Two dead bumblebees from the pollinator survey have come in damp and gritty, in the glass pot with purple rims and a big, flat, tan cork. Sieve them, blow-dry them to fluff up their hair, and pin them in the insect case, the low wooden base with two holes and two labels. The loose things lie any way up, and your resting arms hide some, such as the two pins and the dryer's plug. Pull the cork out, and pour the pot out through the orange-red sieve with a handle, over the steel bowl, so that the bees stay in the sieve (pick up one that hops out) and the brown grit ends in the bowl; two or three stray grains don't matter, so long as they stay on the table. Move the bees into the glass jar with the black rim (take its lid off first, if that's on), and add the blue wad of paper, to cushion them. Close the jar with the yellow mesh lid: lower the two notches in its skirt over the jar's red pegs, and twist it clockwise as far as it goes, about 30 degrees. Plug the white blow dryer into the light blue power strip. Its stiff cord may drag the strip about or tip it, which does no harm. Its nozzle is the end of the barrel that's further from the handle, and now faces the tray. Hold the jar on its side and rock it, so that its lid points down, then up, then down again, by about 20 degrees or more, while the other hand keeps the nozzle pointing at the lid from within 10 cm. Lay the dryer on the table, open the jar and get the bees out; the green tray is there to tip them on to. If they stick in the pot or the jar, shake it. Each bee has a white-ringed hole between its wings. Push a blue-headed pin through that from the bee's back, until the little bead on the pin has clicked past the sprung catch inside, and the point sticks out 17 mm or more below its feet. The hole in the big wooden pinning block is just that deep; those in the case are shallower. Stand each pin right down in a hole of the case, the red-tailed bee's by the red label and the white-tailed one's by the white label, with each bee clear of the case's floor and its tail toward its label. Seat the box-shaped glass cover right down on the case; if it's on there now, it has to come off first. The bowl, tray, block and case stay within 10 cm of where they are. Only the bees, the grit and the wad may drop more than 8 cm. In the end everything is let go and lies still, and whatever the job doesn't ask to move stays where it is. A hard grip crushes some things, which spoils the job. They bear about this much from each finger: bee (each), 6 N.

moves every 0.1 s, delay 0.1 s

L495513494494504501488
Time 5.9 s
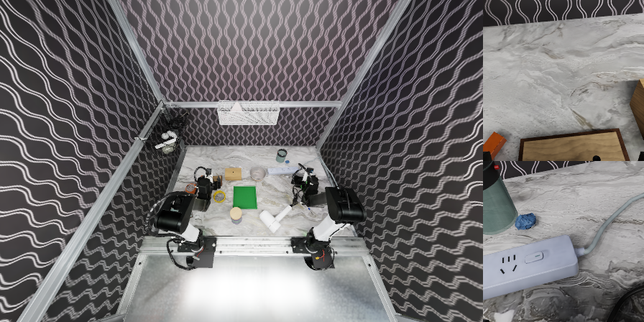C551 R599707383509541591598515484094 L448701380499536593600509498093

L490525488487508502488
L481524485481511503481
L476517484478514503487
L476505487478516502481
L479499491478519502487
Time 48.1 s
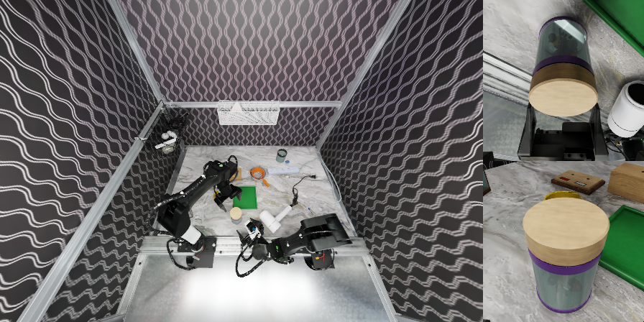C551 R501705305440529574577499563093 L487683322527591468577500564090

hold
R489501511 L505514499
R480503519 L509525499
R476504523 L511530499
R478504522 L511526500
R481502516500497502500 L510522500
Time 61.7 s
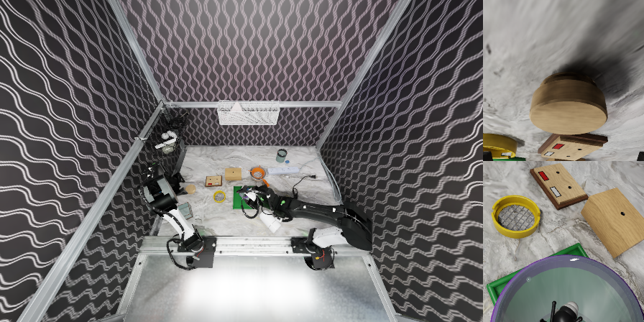C551 R506687342438557554549475583064 L408705361539591516459502591092

R515487522501488493490 L500493503
R513490520501487493490 L499494503
R513496520500486491490 L500495502
R516500525499486490490 L500497502
R514502521499489491490
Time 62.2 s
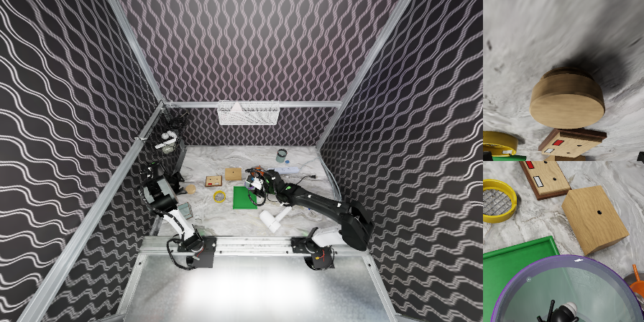C551 R515682355438562549539470587064 L408703361538591517459500591092

R514504519499488491490
R515504519498487491490
R517503526498486491490
R516503522498489492490
R515505519498488492490
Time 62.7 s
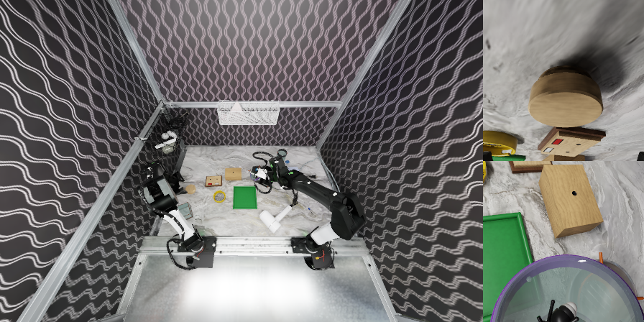C551 R523682369442569544528466590064 L407703362538591517459500591092

R515508518497486491490
R518509523497485490490
R516509518497488492490
R517511516497487490490
R515513516496485489490
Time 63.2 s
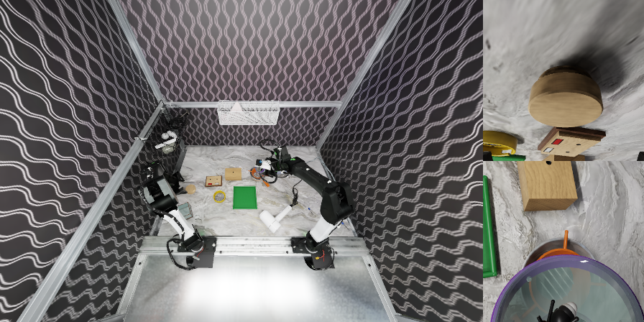C551 R532683381447575540516463591064 L407703362538591517459500591092

R517514523496484488490
R520520525495483485490
R521525522494482483490
R515523510493484485490
R511527503493485485490
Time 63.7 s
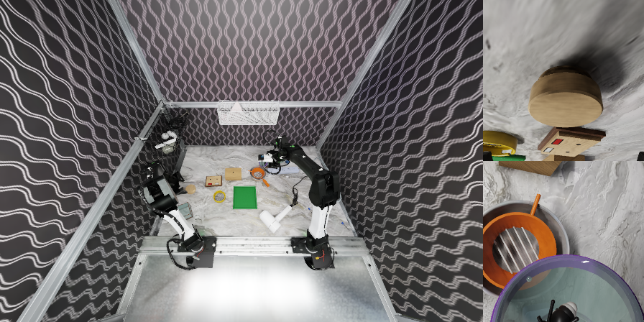C551 R539686398454583532492460591064 L407703362538591517459500591092

R510527499493487485490
R509526502494488486490
R509525501494490488490
R506524496495493487490
R504522493497494486490
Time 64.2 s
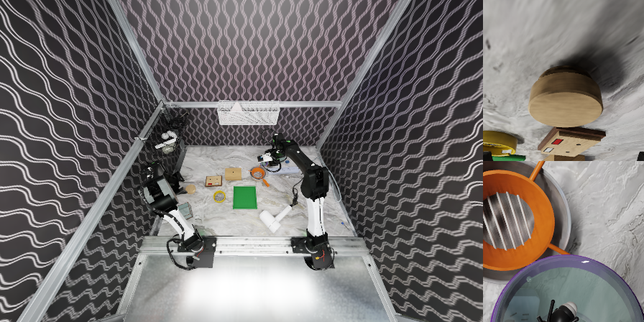C551 R541692402464589526475463590064 L407703362538591517459500591092

R502520493498496486490
R499518493498496488490
R495517491499497488490
R495517489500498487490
R495517489501499486490
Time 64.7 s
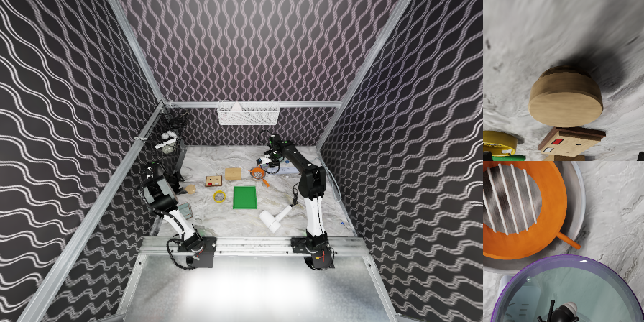C551 R542695403475592529467464587064 L407703362538591517459500591092

R497517488501500488490
R501511490500500491490
R503505492499501495490
R504499494499501497490
R503499493
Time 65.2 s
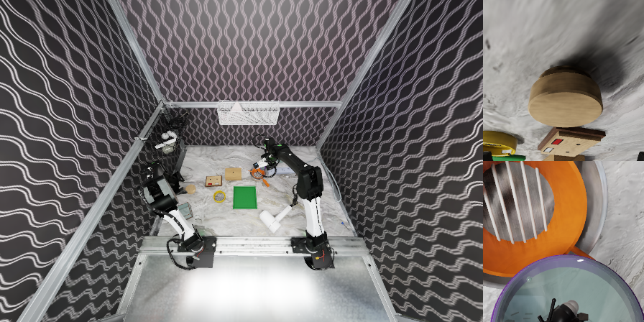C551 R540700401484594531463465586064 L407703362538591517459500591092

R502499492
R502499492
R501499492
R500498493
R499497495
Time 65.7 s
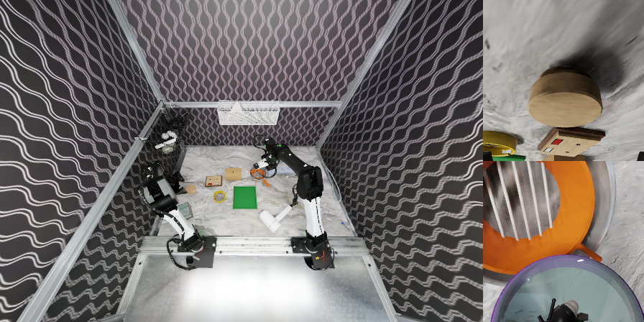C551 R541700400485594529463467587064 L407703362538591517459500591092

R499496498
R499498499
hold
hold
hold
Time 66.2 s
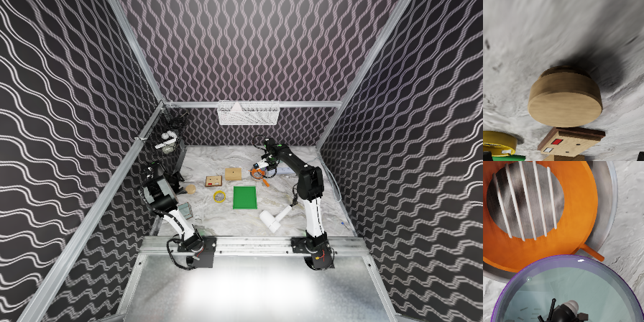C551 R541699399485595529463467587064 L407703362538591517459500591092

R501501503503500495490
R503502505506501490490
R502502503509501486490
R501501502510501484490
R500498503511501484490
R501495506512502484490
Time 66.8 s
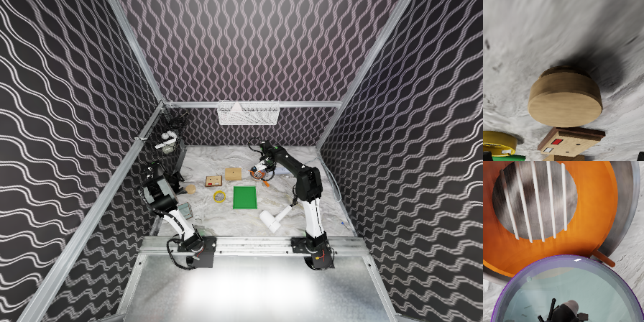C551 R540701398497594534457469585064 L407703362538591517459500591092

R502493506513502484490
R504493505513503484490
R503493505512503484490
R502492505513503484490
R502492505513503483490
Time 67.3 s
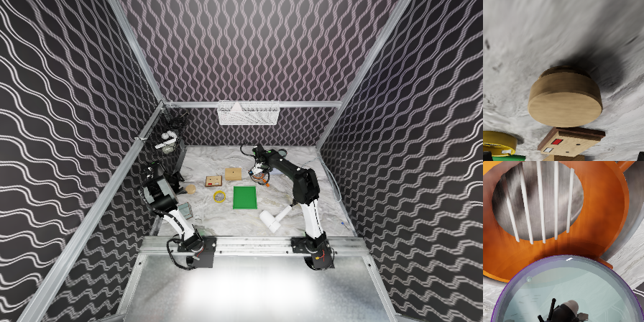C551 R538700397514589544451468581064 L407703362538591517459500591092

R503493505513503483490
R503494504512503482490
R504496504512503482490
R503499504512503481490
R503502503511503481490
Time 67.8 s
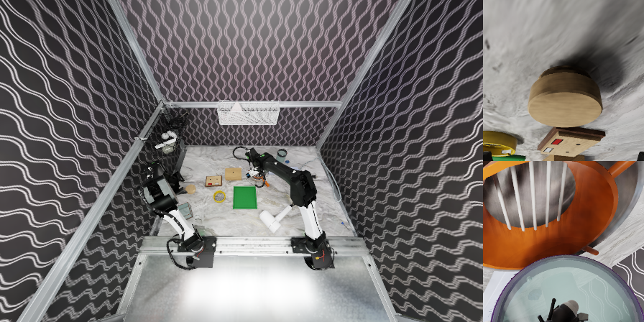C551 R535696396528579555445466576064 L407703362538591517459500591092

R503505503511503480490
R503508502510504479490
R503512502510504478490
R503513502510504477490
R502510502510504477490
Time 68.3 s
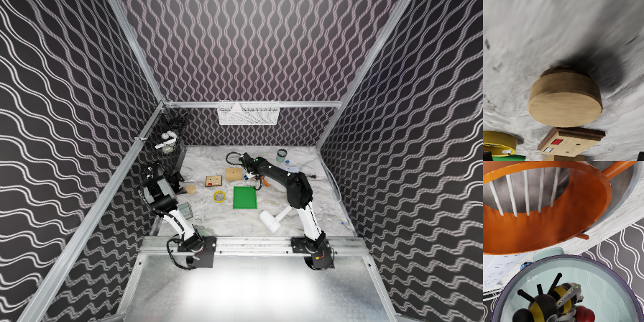C551 R533694394540566564439467572064 L407703362538591517459500591092

R502506502511503478490
R501505502510503480490
R500504503510503481490
R500506503509503482490
R501507503507503484490
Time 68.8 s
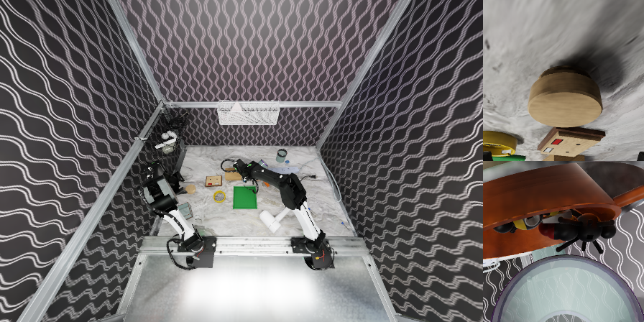C551 R530695393550552569434471570064 L407703362538591517459500591092

R504507503505503487490
R505505504504502489490
R506504504503502491490
R505505504503502491490
R505506504502502492490
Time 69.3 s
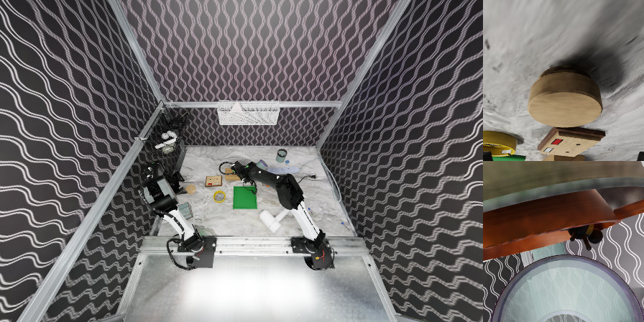C551 R530695393554546570434472569064 L407703362538591517459500591092

R504506503502501493490
R504504502501501494490
R503500501501500496490
R502500501
hold
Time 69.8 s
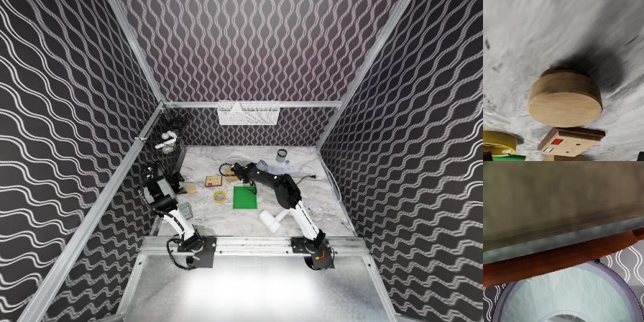C551 R531696394558541571433475569064 L407703362538591517459500591092

hold
hold
hold
hold
R501502499
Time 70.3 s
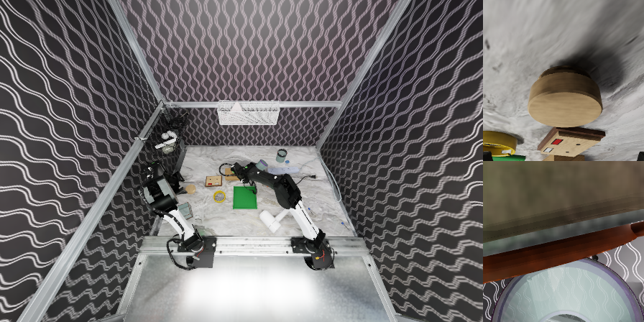C551 R530696394557540571432475569064 L407703362538591517459500591092

R501502499
hold
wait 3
R501495500498501505490
R503491501496501508490
R504489502492500515490
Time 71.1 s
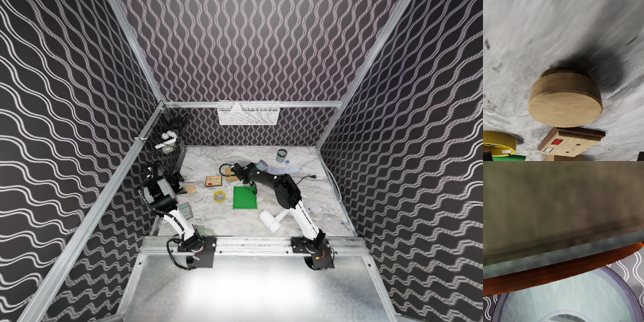C551 R531697394557541571432476569064 L407703362538591517459500591092

R505486504489500521490
R506480506488500527490
R505478505487500529490
R501479504487499530490
R498481503487498530490
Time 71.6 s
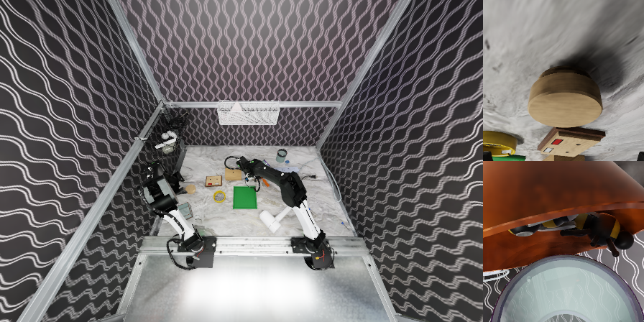C551 R536697396547564561441472576064 L407703362538591517459500591092

R496484502487497530490
R496485501487497531490
R495483502488497532490
R493480504489497532490
R489473506493499533490
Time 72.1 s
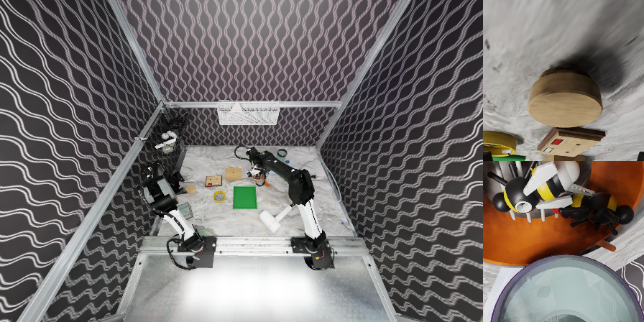C551 R540698397529583548450471581064 L407703362538591517459500591092

R485468507496501534490
R481463508500504534490
R478459509502506535490
R477458511503508536490
R477458513504509537490
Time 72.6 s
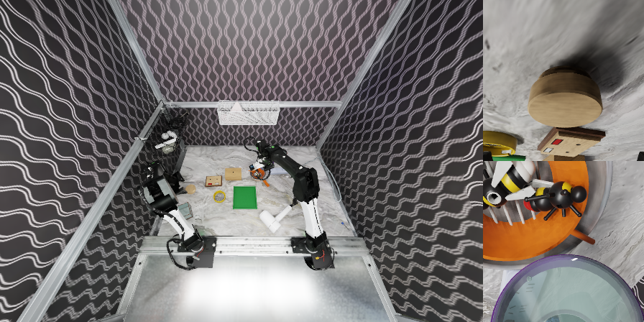C551 R540696400506591540465465587064 L407703362538591517459500591092

R476459516505510537490
R475458518505509537490
R474460520505509538490
R473460522505508538490
R472461525505507539490
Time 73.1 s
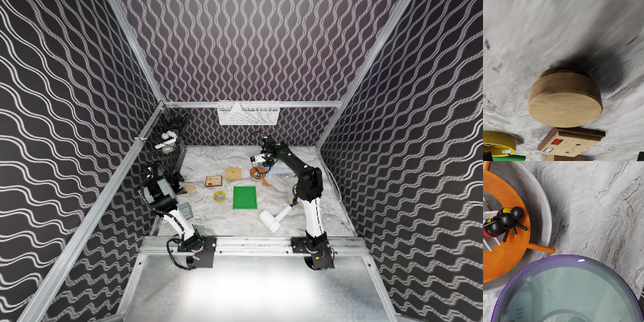C551 R538693405484590541491458590064 L407703362538591517459500591092

R472464526504506539490
R470468527503505539490
R469473528501504538490
R469480529500502538490
R469487530499501538490
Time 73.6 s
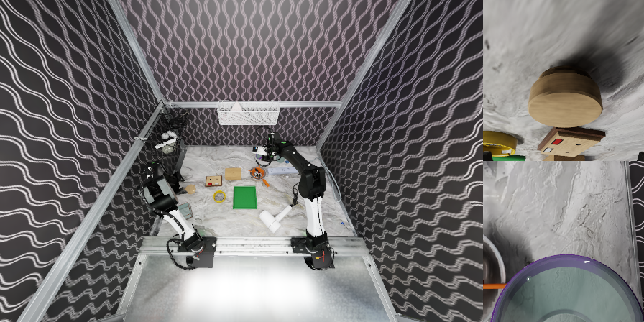C551 R534688414461580546518458589064 L407703362538591517459500591092

R470489530498499538490
R471486529499498539490
R471484527499497539490
R472482525499495539490
R473485522499493539490
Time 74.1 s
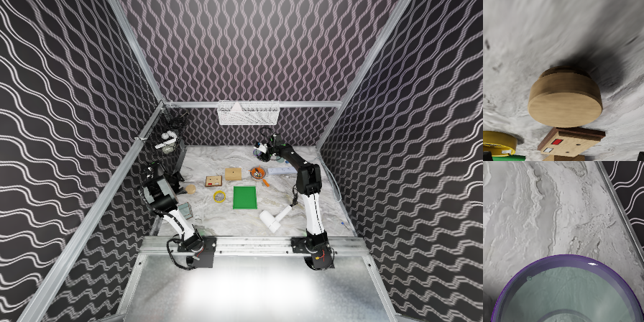C551 R530694424440566545537474589064 L407703362538591517459500591092

R475488519498491538490
R479495516498490537490
R482498513499488535490
R485490508502489528490
R487490503503489521490
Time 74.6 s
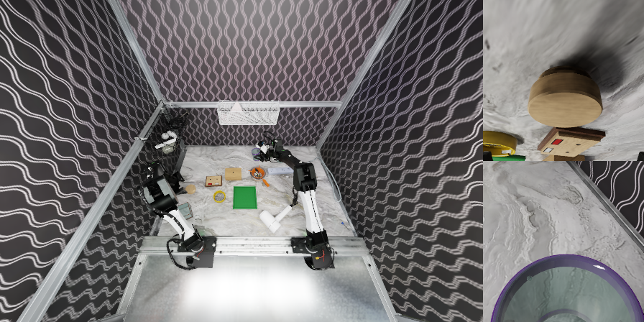C551 R526705431421546540544496590064 L407703362538591517459500591092

R488487500505490516490
R488488499507490514490
R491493498506491512490
R492497497504491510490
R494498495503492508490
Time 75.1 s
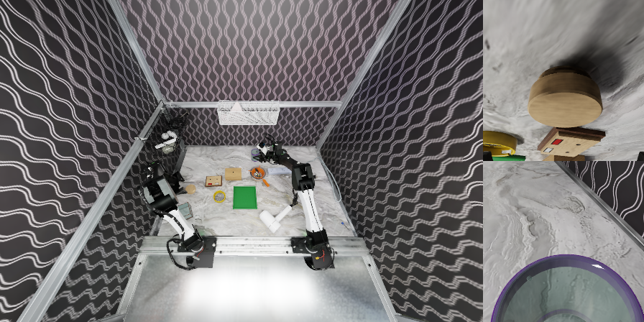C551 R525708433416537539542500591064 L407703362538591517459500591092

R494497495503492508490
R495496495504493507490
R495499494503493507490
R495502494503493506490
R495502494502493506490
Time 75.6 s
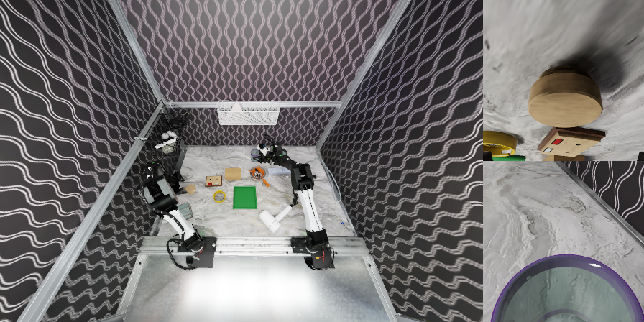C551 R524709433415534539541499591064 L407703362538591517459500591092

R495501494501493506490
R496501493500493505490
R496501493500494505490
R496501493500494505490
R496501493499494505490
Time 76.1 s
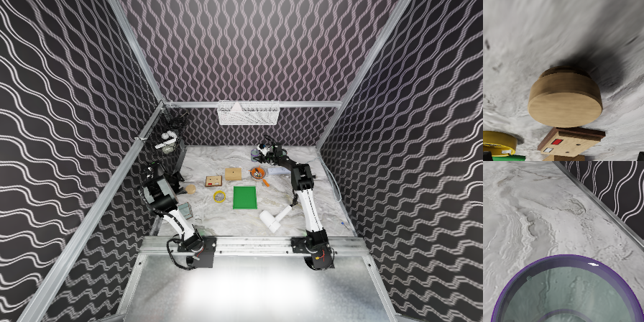C551 R524709434414533539540498591064 L407703362538591517459500591092

R496501493499494504490
R496501493499495503490
R496501494499496502490
R497500496499497501490
R498500498
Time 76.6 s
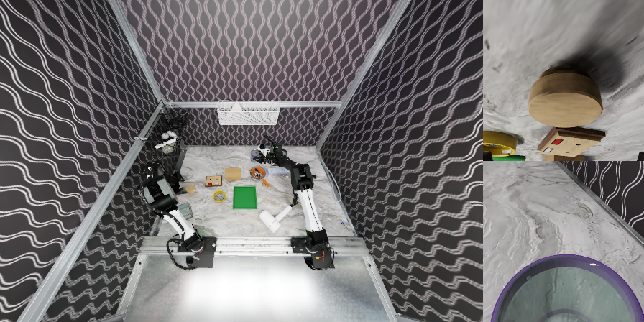C551 R524710432411529535537499593064 L407703362538591517459500591092

hold
hold
hold
hold
hold
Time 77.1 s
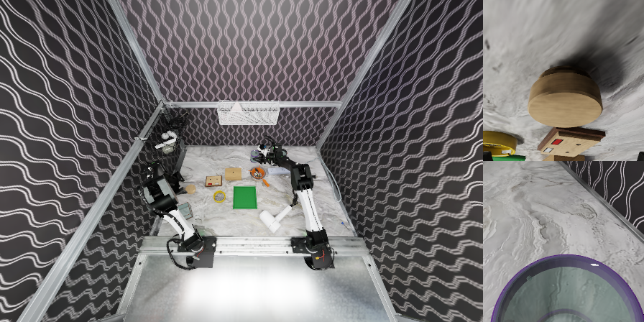C551 R523710432411529534535500594064 L407703362538591517459500591092

hold
hold
R501500501500501500530
R501500501500501500530
R501500501500501500521
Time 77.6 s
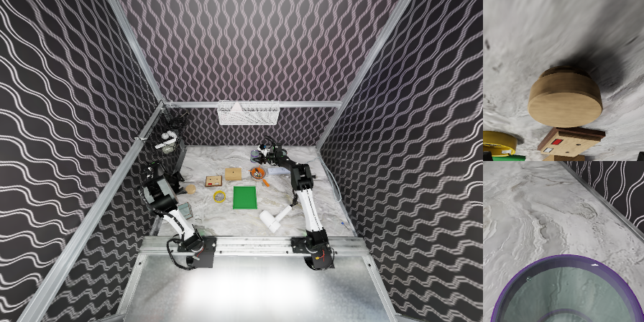C551 R523710432411529534535500594082 L407703362538591517459500591092

hold
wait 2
R513495494
R526490488
R528486486
R533459491505501500500
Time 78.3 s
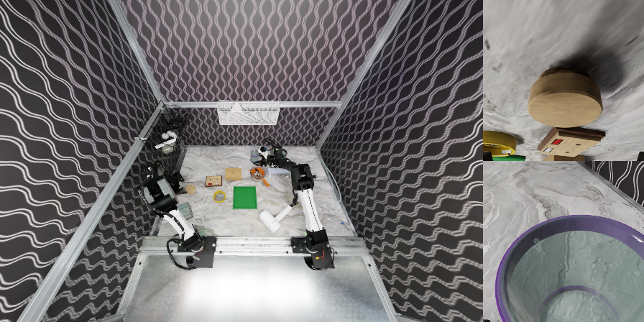C551 R528718427412534533537507593093 L407703362538591517459500591092

R533435494508501499500
R534424492506502497500
R536422491504503494500
R539437489501503494500
R542455488498503493500
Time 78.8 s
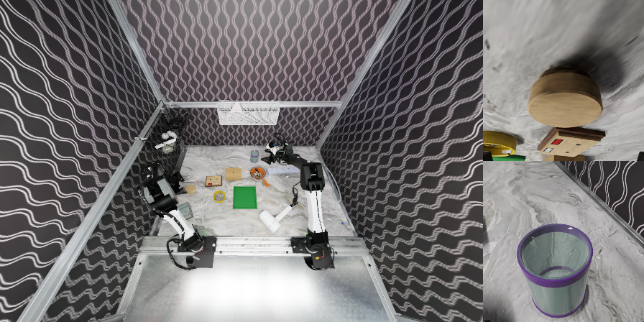C551 R542697427415536539542501591093 L407703362538591517459500591092

R542468490498504494500
R543474491498503494500
R543473491499503494500
R542469493501502494500
R543470493502502494500
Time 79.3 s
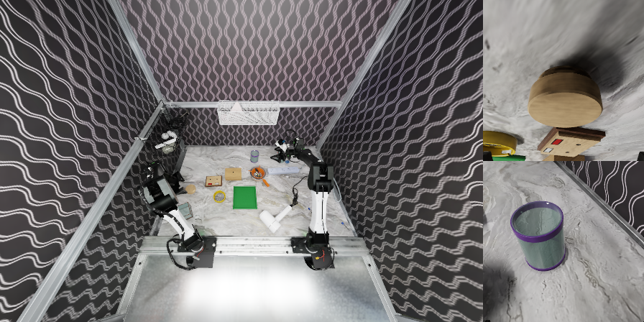C551 R560695425420544541547505588093 L407703362538591517459500591092

R544473493502502494500
R543477493501502494500
R542486494500503494500
R539497495499503493500
R534508495497503494500
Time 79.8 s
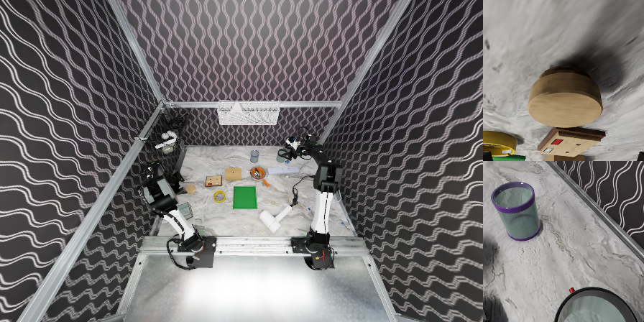C551 R576690425425548545552501586093 L407703362538591517459500591092

R523509495497502495500
R515516495497501496500
R510518495497501496500
R508519496497501497500
R508521495497502497500
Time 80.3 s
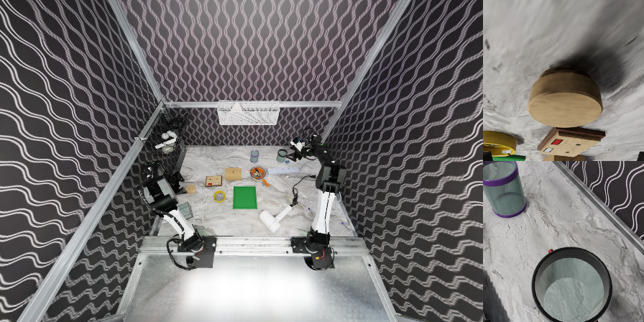C551 R584693425429553546554499584093 L407703362538591517459500591092

R509520496497502498500
R508517497498502498500
R507512498
R507512498499501498500
R507512497
